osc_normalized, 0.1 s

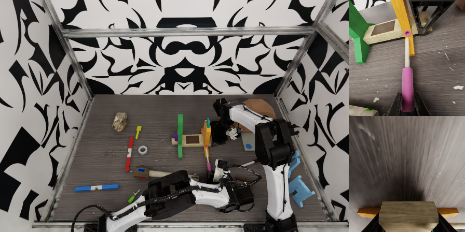R 414 -131 28, -1 25 -97, -100 -3 0, 60. L 237 -99 28, 86 15 -49, 3 -97 -25, 15. Camera -126 59 882, 63 0 -78, 0 -100 0

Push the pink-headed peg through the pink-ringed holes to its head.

[0.000, 0.000, 0.000, 0.000, 0.000, 0.000, -0.03, -0.005, -0.006, 0.000, 0.000, 0.000, 0.000, 1.00]
